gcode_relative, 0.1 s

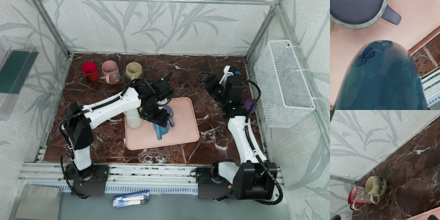R 370 -227 268, 84 42 -35, -3 -60 -80, 77. L 203 -19 163, -8 -20 -98, -45 -87 22, 74. Camera -163 -46 989, 46 -1 -89, 2 -100 2

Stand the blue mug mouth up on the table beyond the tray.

T1 G91 G1 X-1.1 Y4.7 Z-2.5 A1.5 B0.1 C1.0 S75.7
T2 G91 G1 X1.5 Y2.1 Z11.6 A-3.2 B0.2 C0.3 S33.3
